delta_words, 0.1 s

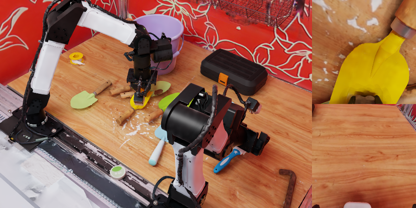R 304 788 771, 70 44 57, 67 -13 -73, 92. L -44 821 1003, 0 99 11, -99 -2 10, 19. Camera 856, 0 66 75, 100 -1 0

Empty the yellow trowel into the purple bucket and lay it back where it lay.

R right 0 L left 1 up 5 near 1 tipaway 0 close 2
